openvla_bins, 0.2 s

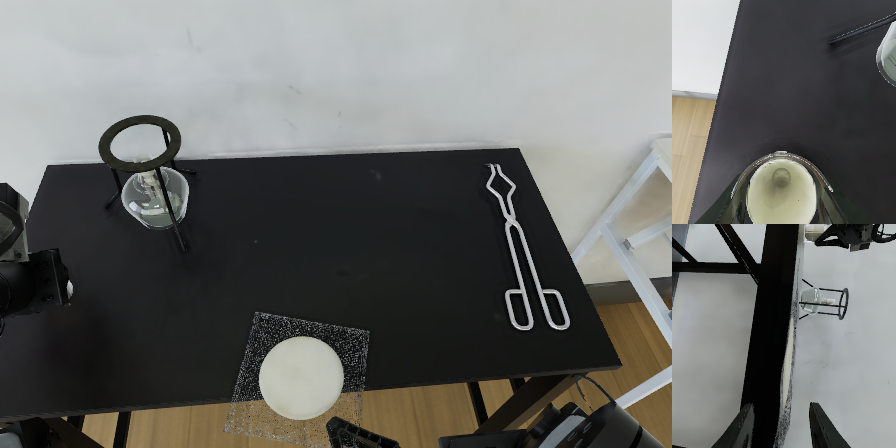R 3 238 533, -64 -53 56, -7 -68 -73, 40. L -373 69 601, -18 -1 98, 97 -17 18, 49. Camera 573, 4 -61 -79

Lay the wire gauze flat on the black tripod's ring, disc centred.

128 127 128 128 129 129 96 128 128 128 128 128 128 106
